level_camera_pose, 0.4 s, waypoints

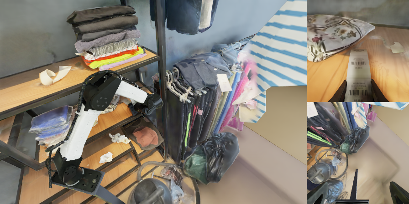R 519 245 255, 10 89 45, 97 1 -22, 94. L -196 537 570, -69 36 63, 68 1 73, 34. Camera 840, -6 68 73, 100 9 0
R630561314510589545597501478094 L451634393431536563568501573034

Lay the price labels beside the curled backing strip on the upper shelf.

R630561314509589545597501478094 L451629393432536564568500573028
